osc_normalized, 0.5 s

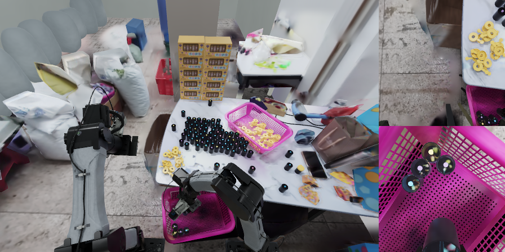R 169 45 -39, -21 19 -96, 67 74 0, 27. L 276 276 318, 50 1 -87, 0 -100 0, 92. Camera -96 19 846, 68 2 -74, 3 -100 0

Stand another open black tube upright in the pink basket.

[-0.088, 0.060, -0.167, 0.004, 0.001, 0.109, 0.65, 0.000, 0.000, 0.000, 0.000, 0.000, 0.000, -1.00]
